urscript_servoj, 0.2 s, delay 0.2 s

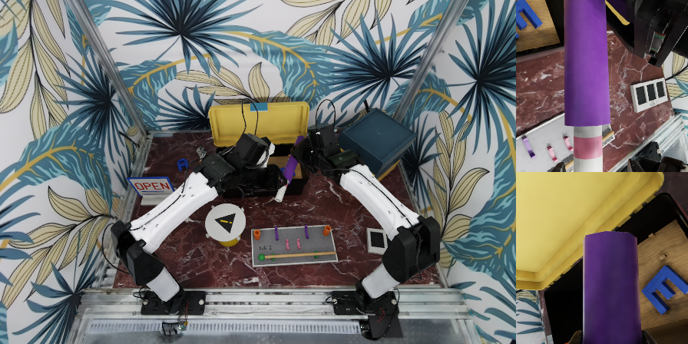R joints 26 91 84 -33 -1 60, 415 -99 255, 67 36 -65, -29 -68 -67, 34. L joints -45 93 98 -53 14 -40, 279 -33 291, 27 -64 -72, -28 -77 58, 37. Camera -146 11 974, 56 2 -83, 0 -100 -2
servoj([0.4457, 1.5844, 1.4692, -0.5735, -0.0178, 1.0547]) # right
rq_move(162) # right
servoj([-0.7927, 1.6172, 1.7118, -0.9163, 0.2494, -0.7053]) # left
rq_move(155) # left

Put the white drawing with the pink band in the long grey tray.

rq_move(192) # right
servoj([-0.8099, 1.6600, 1.6784, -0.8782, 0.2341, -0.7124]) # left
rq_move(153) # left
